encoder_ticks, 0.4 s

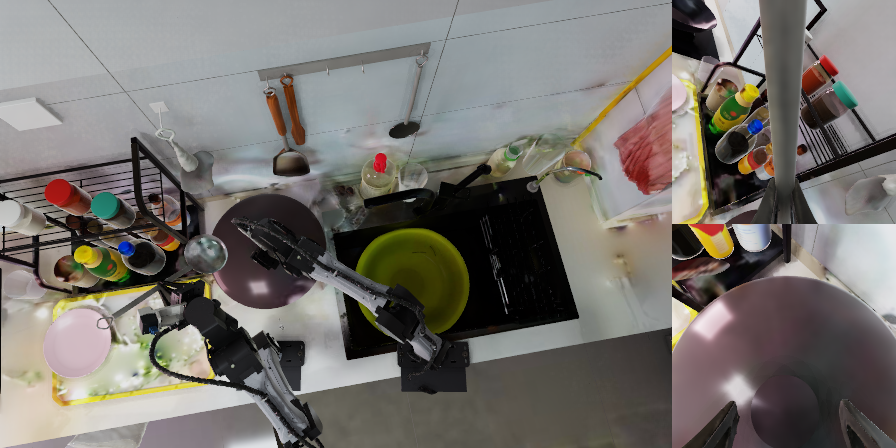R joints 58 118 107 -41 -1 0, 285 232 169, 31 52 -79, 85 -52 -1, 74. L joints 35 37 66 -45 -23 -49, 137 408 387, 50 83 -24, 72 -24 66, 11. Camera -4 11 1423, 26 2 -97, 0 -100 -2
2708,3389,3262,1580,2041,2049,74,2449,2472,2802,1541,1791,1494,11

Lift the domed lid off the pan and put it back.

2710,3413,3255,1599,2044,2050,74,2515,2455,2792,1548,1884,1529,0
